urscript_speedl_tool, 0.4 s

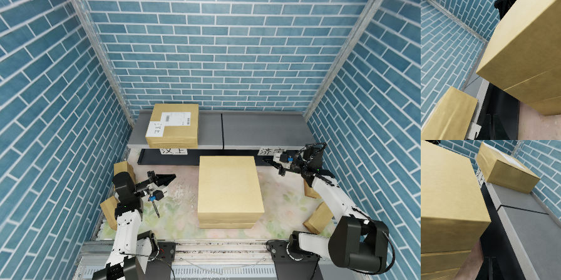R 256 637 420, -90 21 38, 26 -44 86, 3. L -143 645 337, 89 3 46, 26 79 -55, 3. Camera 881, 1 77 64, 100 -2 0

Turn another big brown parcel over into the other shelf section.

speedl(in_tool([0.041, -0.155, -0.023, 0.08, 0.11, -0.87]), a=5) # right
rq_move(246) # right
speedl(in_tool([0.060, 0.074, 0.074, -0.17, 0.41, 0.84]), a=5) # left
rq_move(245) # left
